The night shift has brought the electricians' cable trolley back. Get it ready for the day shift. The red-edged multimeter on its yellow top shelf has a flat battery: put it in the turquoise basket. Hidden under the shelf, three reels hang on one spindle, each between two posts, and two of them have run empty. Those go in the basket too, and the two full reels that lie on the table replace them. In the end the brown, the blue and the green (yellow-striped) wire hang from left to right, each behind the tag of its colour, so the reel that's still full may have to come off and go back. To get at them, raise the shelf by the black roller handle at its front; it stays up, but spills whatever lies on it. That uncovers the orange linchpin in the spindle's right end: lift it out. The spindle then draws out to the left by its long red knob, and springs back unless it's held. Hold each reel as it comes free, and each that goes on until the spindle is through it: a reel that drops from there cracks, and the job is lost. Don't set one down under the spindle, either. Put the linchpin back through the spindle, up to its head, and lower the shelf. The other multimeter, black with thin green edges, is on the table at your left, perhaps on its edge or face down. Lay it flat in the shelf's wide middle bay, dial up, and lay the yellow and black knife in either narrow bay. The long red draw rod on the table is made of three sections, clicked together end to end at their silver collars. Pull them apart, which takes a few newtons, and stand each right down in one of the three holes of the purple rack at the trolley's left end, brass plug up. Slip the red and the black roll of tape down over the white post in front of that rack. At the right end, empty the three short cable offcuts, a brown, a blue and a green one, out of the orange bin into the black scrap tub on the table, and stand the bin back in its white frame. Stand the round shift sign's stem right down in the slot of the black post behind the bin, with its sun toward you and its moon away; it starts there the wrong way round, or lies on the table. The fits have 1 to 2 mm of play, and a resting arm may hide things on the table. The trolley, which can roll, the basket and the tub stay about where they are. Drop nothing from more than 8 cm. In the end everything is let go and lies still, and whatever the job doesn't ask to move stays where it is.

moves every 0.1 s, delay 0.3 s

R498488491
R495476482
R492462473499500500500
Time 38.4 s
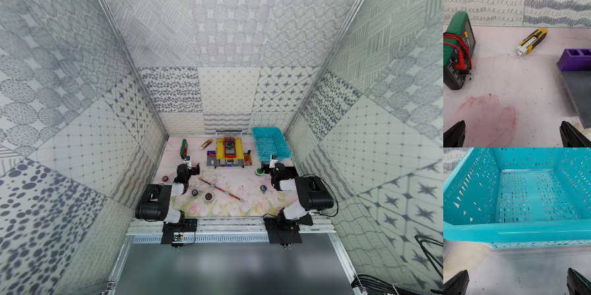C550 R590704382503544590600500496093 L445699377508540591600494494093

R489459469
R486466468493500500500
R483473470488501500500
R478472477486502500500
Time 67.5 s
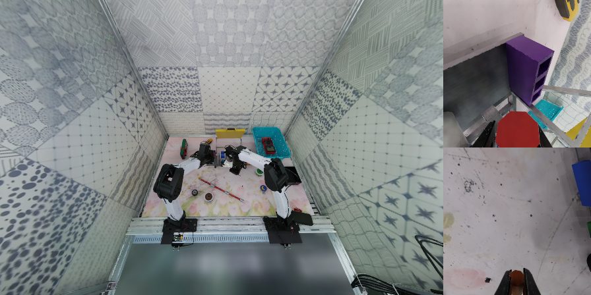C550 R527713358511599493546501589012 L484697396533568566498431572030

R517520489494502491490 L499500500501499500488
R516518488494502492490 L499500500501499500493
R515515488494501493490 L499500500501499500493
R515513488494501493490 L499500500501499500493
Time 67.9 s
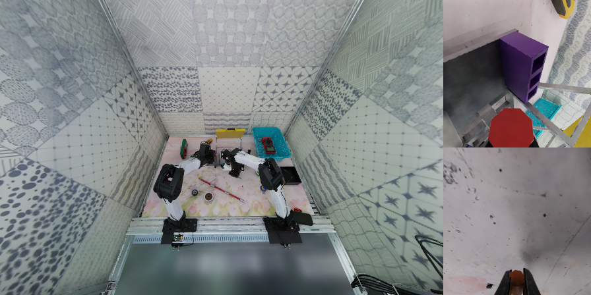C550 R528716357516598492548499588012 L485696396533567566499430571018

R515512488494501493490
R515512488494501493490
R514511489494501493490
R510507491496500495490
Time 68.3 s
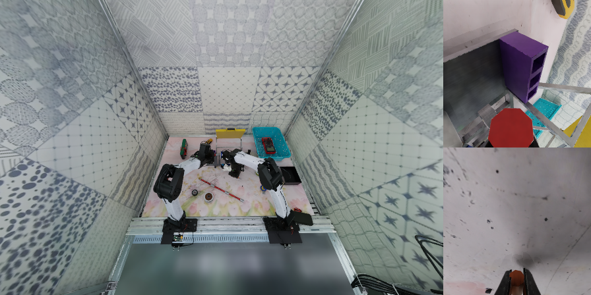C550 R529717357517598491548499588012 L485696396533567567499430571018

R507502495497500497490
R504499497
R502499498
hold
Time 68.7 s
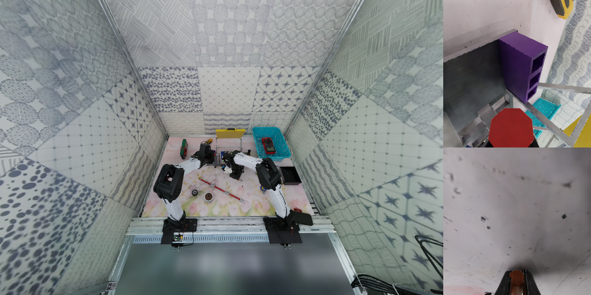C550 R531720355521597488548500587012 L485696396533566567498429571018

hold
hold
hold
R499500501501500500519
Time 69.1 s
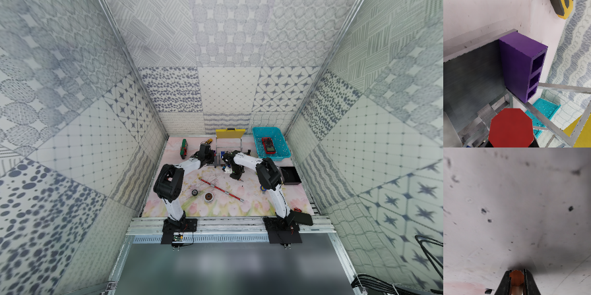C550 R532720354523596486548501587012 L485696396533566567498429571018

R499500501501500500519
R499500501501500500515
hold
hold
hold
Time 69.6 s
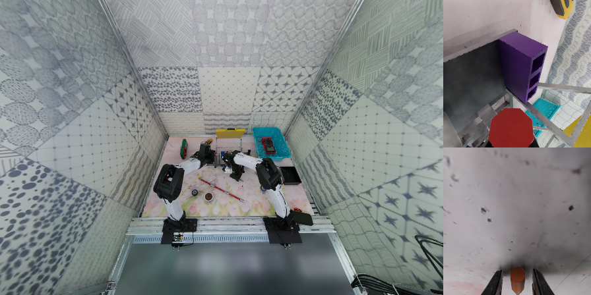C550 R532720354523596486548501587029 L485696396533566567498429571018

R497489502
R495479503
R493469506501501501500
R492464507502502502500
R495465509507508505518
R499467511511513507518
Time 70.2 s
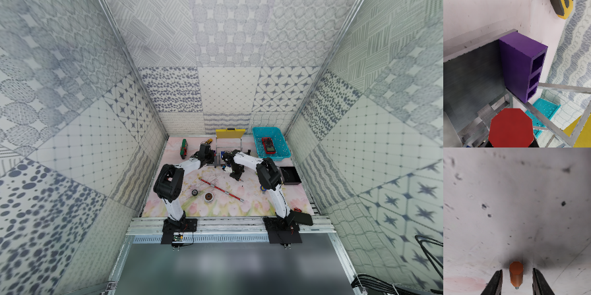C550 R531716355522597487549500587029 L485696396533566567498429571018

R499465516520520512510
R497460523528525517500
R494459530533529521500
R490461537536530522500
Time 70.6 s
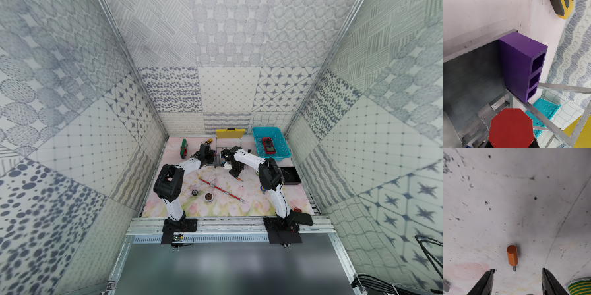C550 R530709357518598492557496582047 L485696396533566567498429571018

R487463540537531523500
R486463540538531523500
R486460541539531524500
R487455543540532525500
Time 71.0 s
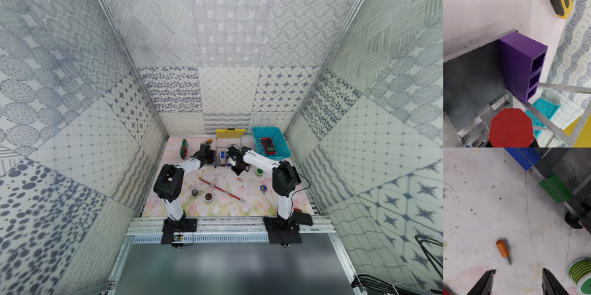C550 R531701361506599513575487564047 L485696396533566567498429571018

R486453542540531525500
R486451542540531525500
R490459543535527522500
R493467544531522519500
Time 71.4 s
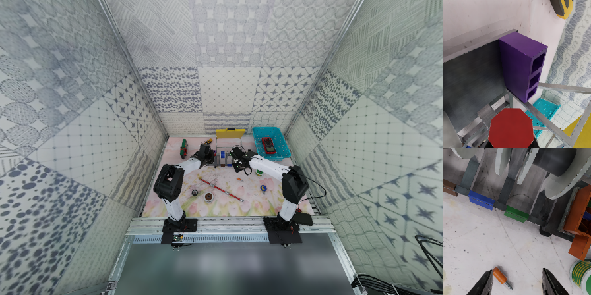C550 R531696369499591542593484535047 L485696396533566567498429571018

R495477542523515515500
R495487539517510511500
R496491530512506507500
R496490521509504505500
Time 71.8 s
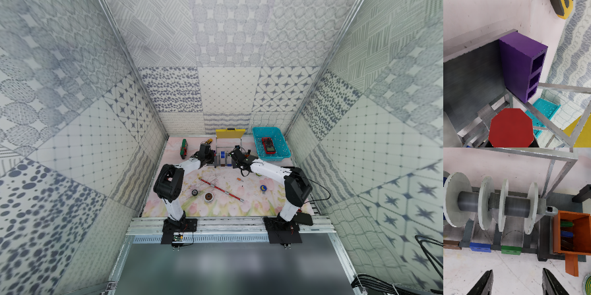C550 R529691378500576564599493509047 L485696396533566567498429571018

R494484515509502505500
R494482513509502505500
R495483512508502505500
R495484511508502505500
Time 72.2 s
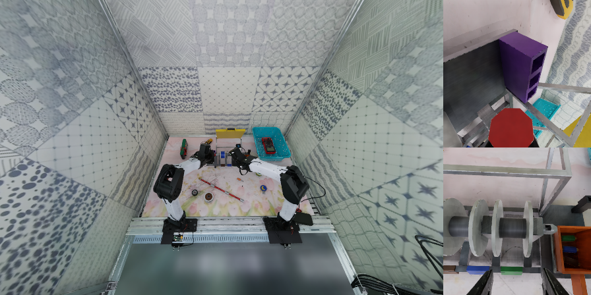C550 R529693384501573569600496504047 L485696396533566567498429571018

R496485509507501504500
R497488507505501503500
R498491504503500502500
R499494502
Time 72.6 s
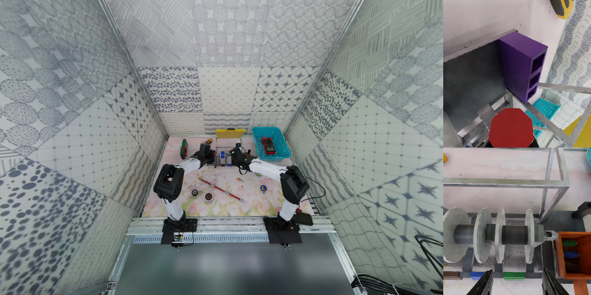C550 R528691386500570571600498503047 L485696396533566567498429571018

R499495501
R500496500
R500496500
R500496500
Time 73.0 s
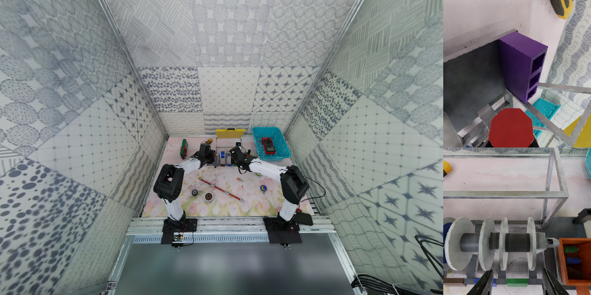C550 R528689387499568574600499502047 L485696396533566567498429571018

R500496500
R500496500
R500497500
R500498500
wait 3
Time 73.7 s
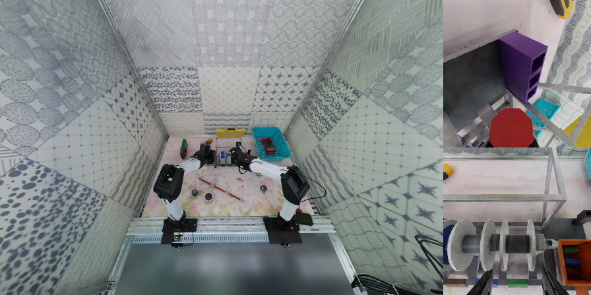C550 R528688387499567574600500502047 L485696396533566567498429571018

R500504502
R500506506
R499506505
R498509507
R496513507
R496515507
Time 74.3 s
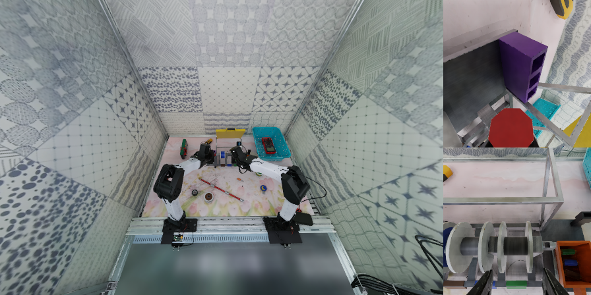C550 R529688388499567574600500501047 L485696396533566567498429571018

R496518508
R495520508
R495521509
R495518507
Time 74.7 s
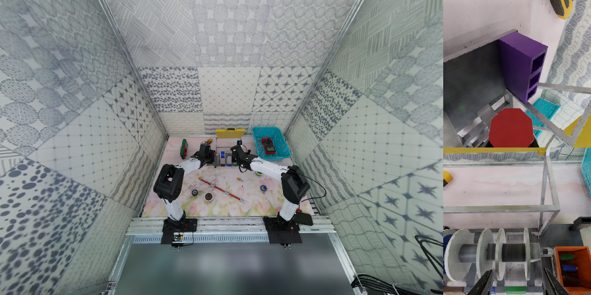C550 R529687390499566575600501501047 L485696396533566567498429571018

R495516504
R495514502
R495513502
R495514501498499499492
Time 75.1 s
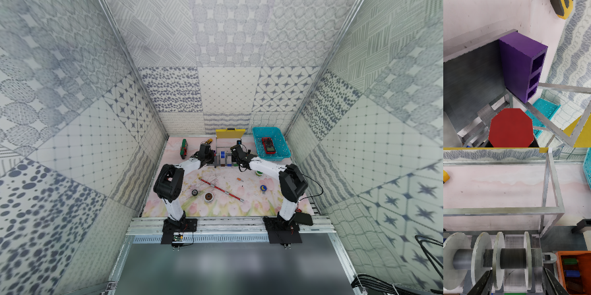C550 R529689392499566575600500501047 L485696396533566567498429571018

R495514501498499499492
R497513501498499499484
R498508500499499500484
R498503500500500500484
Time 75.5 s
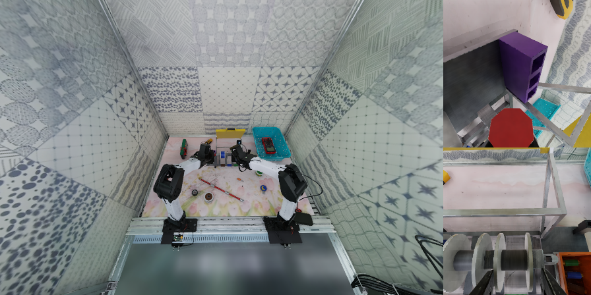C550 R528690392499567575600500501040 L485696396533566567498429571018

R499504499500500500492
R500504499499500500492
R501504500499500500492
R500504499
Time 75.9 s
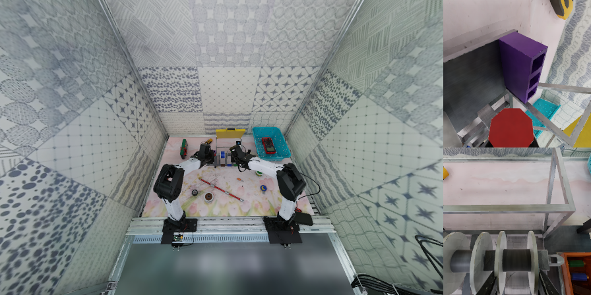C550 R528692392499567574600500502035 L485696396533566567498429571018

R499504499
R500503499
R500503499
R500503499
R500503499
R500503499
R500503499
R499503499
R500503499
R500503499
R500503499
R500503499 L488500500
R501503500 L476500501
R501503500 L467501499
R501502499 L461501499
R502503499 L469501499
R502502499 L472501499
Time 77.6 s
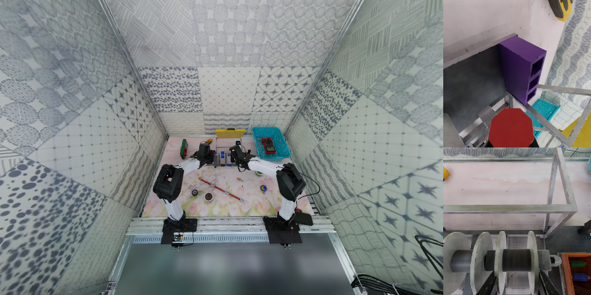C550 R528692392499567575600500502035 L481696396533566567498429571018

R502502499 L474500499
R502502499 L473500499
R502502499 L476500499
R502502499 L478500499
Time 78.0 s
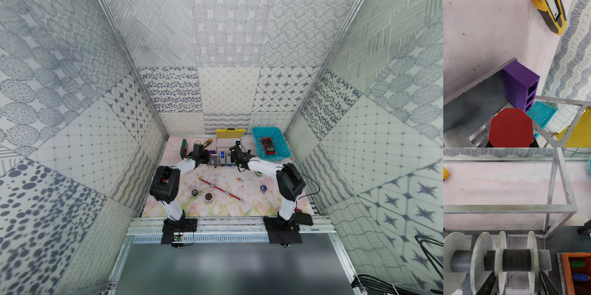C550 R528692392499566575600500502036 L474696396533566567498429570018

R502502499 L481500499499500501490
R502502499 L481500499
R502502499 L480500499
R502502498 L480500499
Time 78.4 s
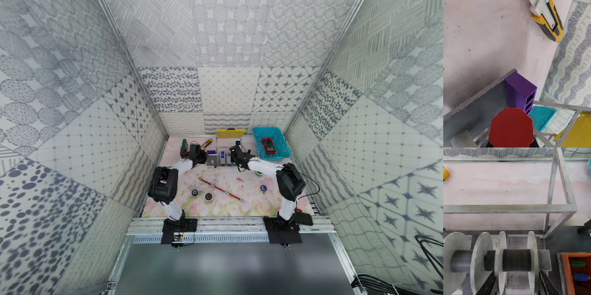C550 R528692392499566575600500502036 L470696396533566567498429570018

R502502498 L480500498
R500497498 L485500498
R500490500503501500490 L489500499
R501488501504502500490 L491500499
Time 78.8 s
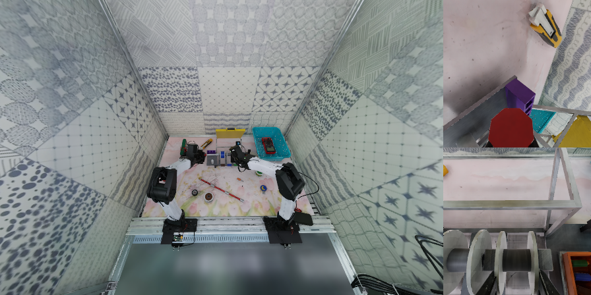C550 R528695392498569572600500503036 L466696396533566567498429571018

R502488502504502500490 L492500499
R502488502504502500490 L492500499
R502489502504502500490 L492500499
R501489502503501501490 L493500499
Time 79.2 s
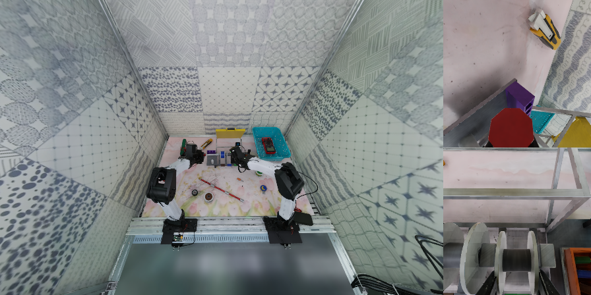C550 R528696392498570572600499503035 L465696396533566567498429571018

R500490502503501501490 L496500499
R500492502 L498500499
R500496501
R500498501
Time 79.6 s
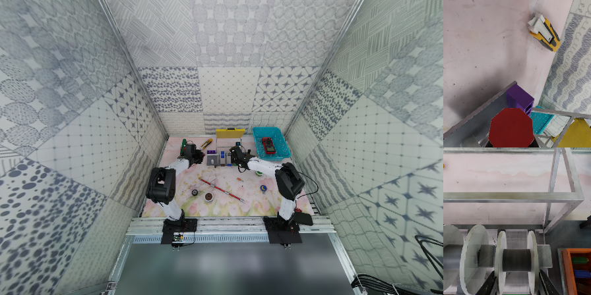C550 R528694392499569573600499502036 L463696396533567567498429571018

hold
hold
hold
R499493495
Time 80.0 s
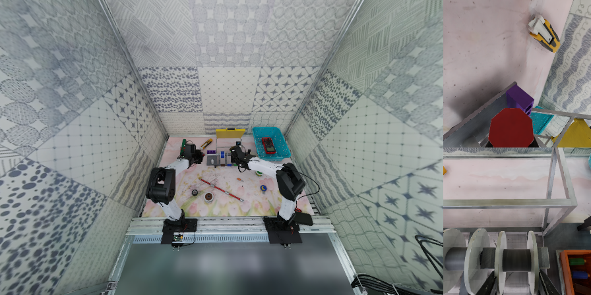C550 R528693392499568574600500501036 L463696396533567567498429571018

R497487490
R498479483
R498477478
R505472474496499499490
R510469472494499498490
R528460473490500496490
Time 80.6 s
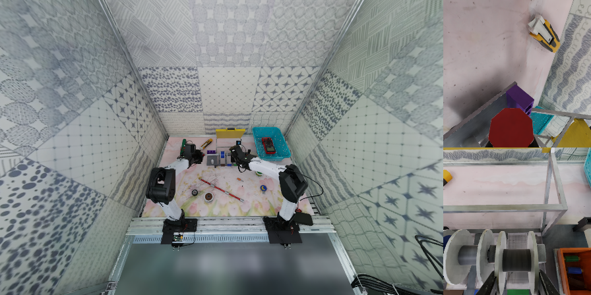C550 R528686389499565576600501501035 L463696396533567567498429571018

R544451476487501494490
R561456482481500493490
R574467487475499493490
R579493495468496493490
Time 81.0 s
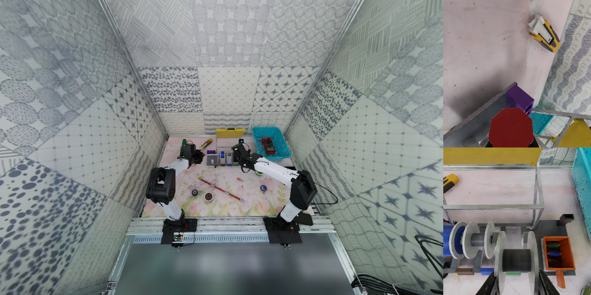C550 R532674383500567574600500501035 L463696396533567567498430571018

R576513499463493495490
R569532507461491497490
R561545512459490500490
R549558517463489503490
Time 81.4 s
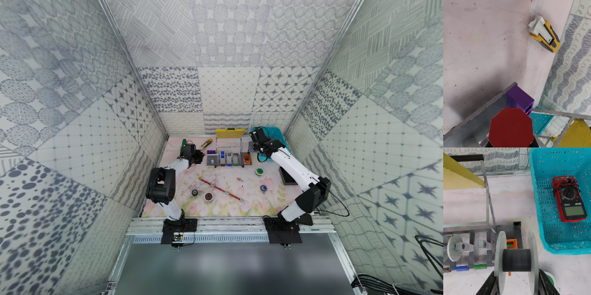C550 R562655386509577563600496492035 L463696396532567567498430571018

R540563521468489507490
R528568522474489509490
R521568526480491510490
R509563518485492509490
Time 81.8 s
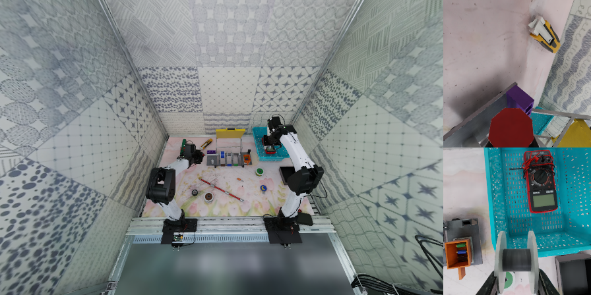C550 R585667396511592537599492493035 L463696396532567567498430571018

R501557510489493508490
R494551503493494507490
R492552501495495507490
R491548500496496506490
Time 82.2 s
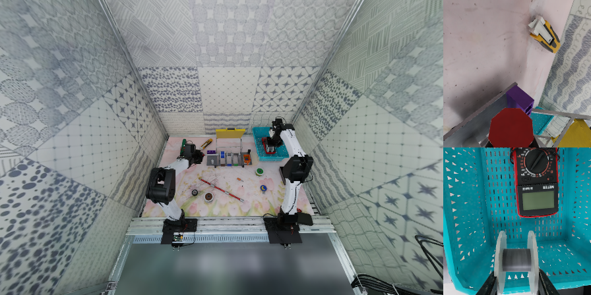C550 R594684404507597524600494496036 L463696396532567567498430571018

R491537502498496506490
R491528504500496506490
R491525503499496506490
R491520500498497505490
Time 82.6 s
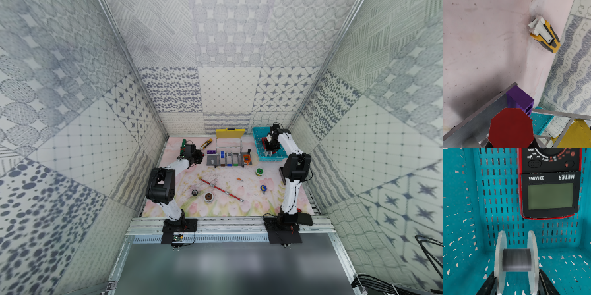C550 R594696403505598520600495498036 L463696396532567567498430571018

R492514499498497505490
R492513497497497505490
R493512495496497505490
R492511494496497505490
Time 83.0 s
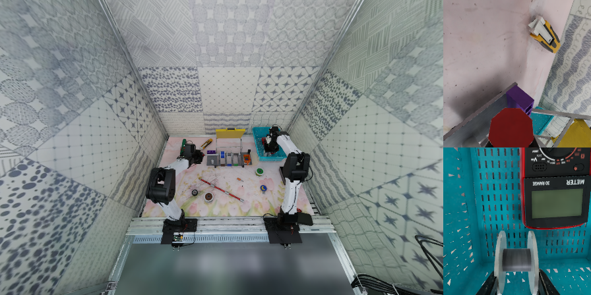C550 R594701405505597523600495498036 L463696396532567567498430571018

R492511494495497505490
R493511494495497505490
R495509495496498504490
R497509495496499502490
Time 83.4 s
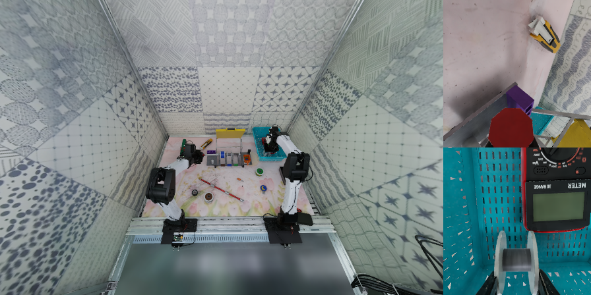C550 R593701405503597524600497499036 L463696396532567567498430571018

R499508496497500501490
R501506497
R501503499
hold
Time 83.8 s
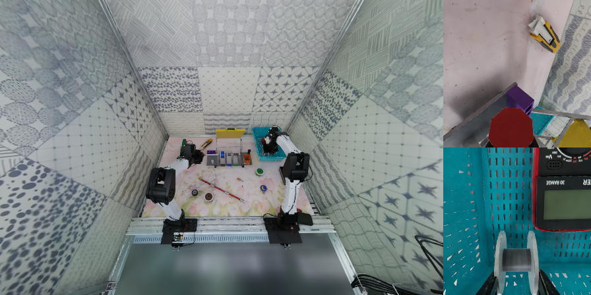C550 R591703404500598521600500501036 L463696396532567567498430571018

hold
hold
hold
hold
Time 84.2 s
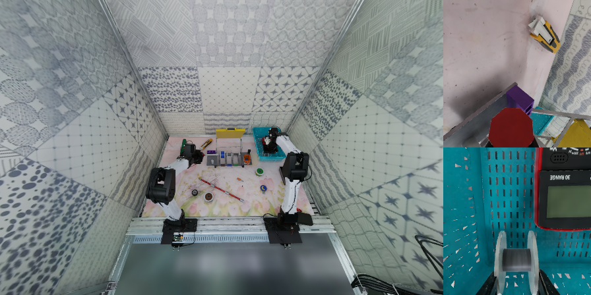C550 R591704404499598520600500502036 L463696396532567567498430571018

hold
hold
R501499500500500499515
R501499500500500499515
R501499500500500500511
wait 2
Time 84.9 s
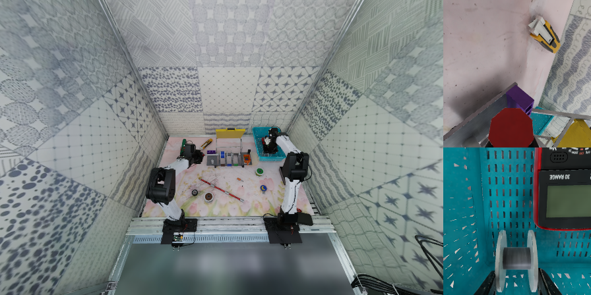C550 R591704404499598520600500501043 L463696396532567567498430571018

hold
R500486498
R500474495
R499460493
R499452490
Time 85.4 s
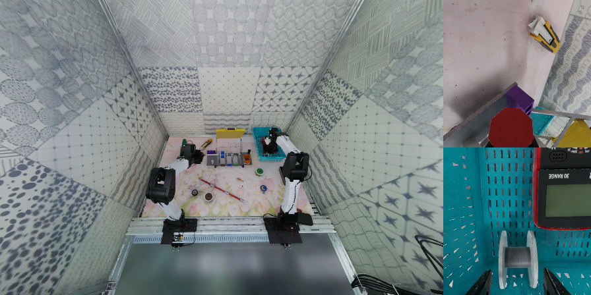C550 R592703403499598519600500501049 L463696396532567567498430571018

R483453485505500500500
R467457481508500500500
R444466476514500500500
R425474479519500500500
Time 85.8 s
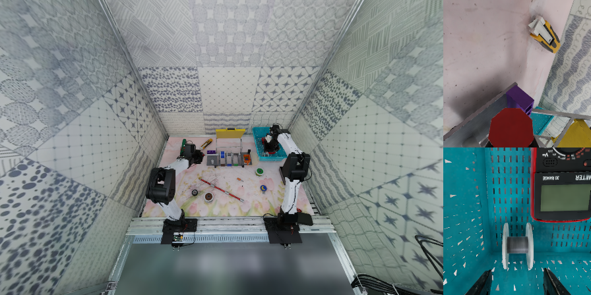C550 R591694403499598520600500501049 L463696396532567567498430571018

R418482483523501501500
R421482492527504502500
R425481496529506503500
R427479498530508503500
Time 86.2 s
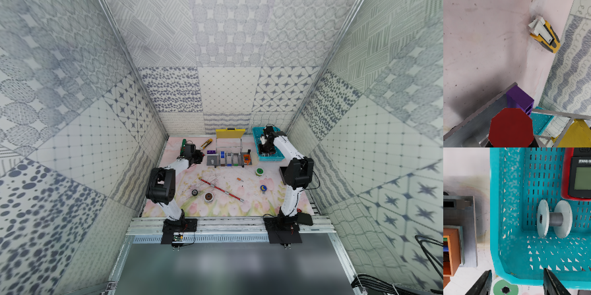C550 R570689391499596528600499507049 L463696396532567567498430571018

R426477497530508504500
R425476496530509505500
R429475495530509506500
R431475494529509506500
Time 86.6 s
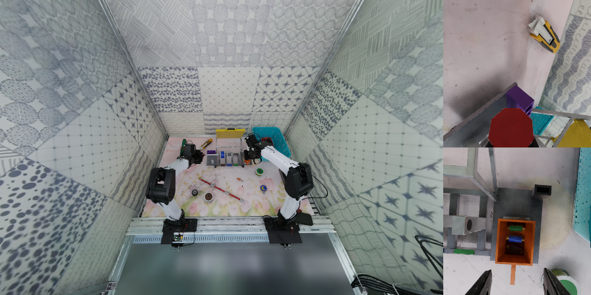C550 R543689384498589546599497510049 L463696396532567567498430571018

R449485503524510505500
R465496513519510504500
R485504525514509504500
R497501533511508504500
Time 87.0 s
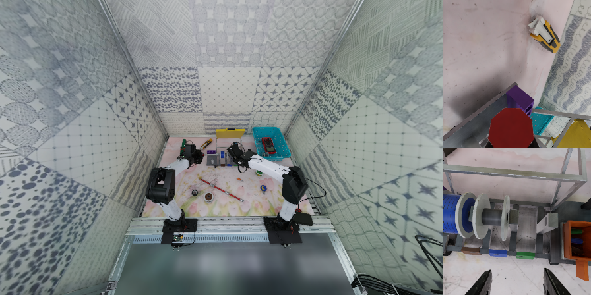C550 R521686379495577563599498510049 L463696396532567567498430571018

R498492526510506505500
R498488519509505504500
R496485512508503504500
R496486509507503504500
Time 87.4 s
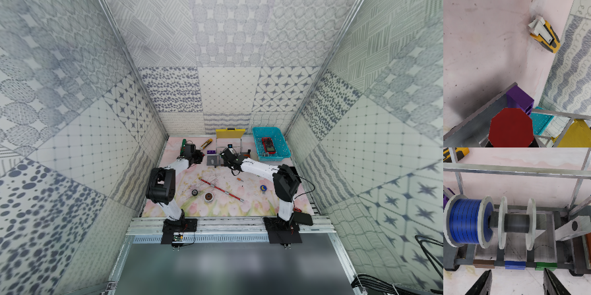C550 R516692384499572569600497505049 L463696396532567567498430571018

R496487508506502503500
R496488507506502503500
R497489506505502502500
R498492504503502502500
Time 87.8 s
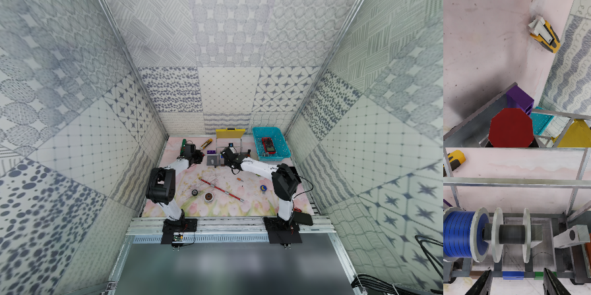C550 R516691385499571571600498503049 L463696396532567567498430571018

R499495502
hold
hold
R500501498
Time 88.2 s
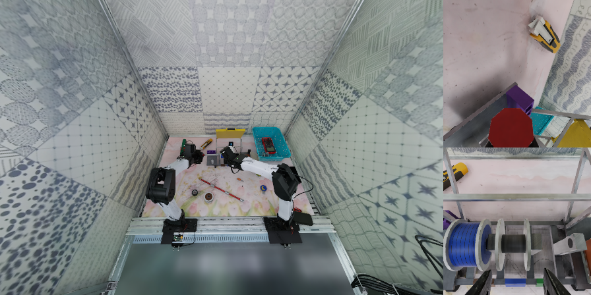C550 R515688387499567574600499501049 L463696396532567567498430571018

R500502498
R500501498
R500502498
R500502498
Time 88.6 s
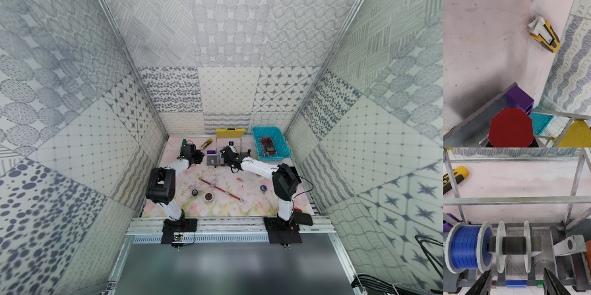C550 R515688388499567574600500501049 L463696396532567567498430571018

R500502499
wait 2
R500503502
R499505504
R499507507
R499509509
R499505509
R497502509
R498501511
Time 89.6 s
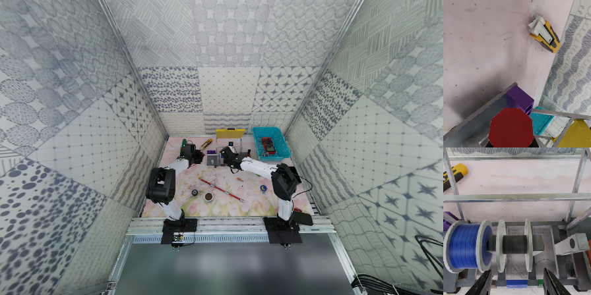C550 R515690388500568573600499501049 L463696396532567567498430571018

R498501511
R499503512
R499504512
R498503511
